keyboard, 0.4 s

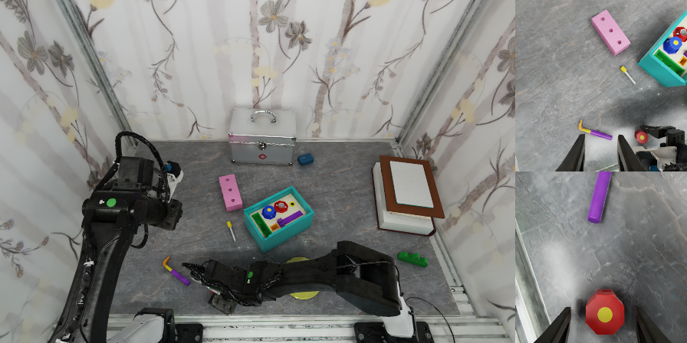R -110 856 244, -46 87 19, 37 -1 93, 61. L -212 618 368, 17 86 49, 95 -1 -32, 31. Camera 881, 0 78 63, 100 0 0

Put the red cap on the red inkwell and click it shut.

R> r1 x61 L> x1
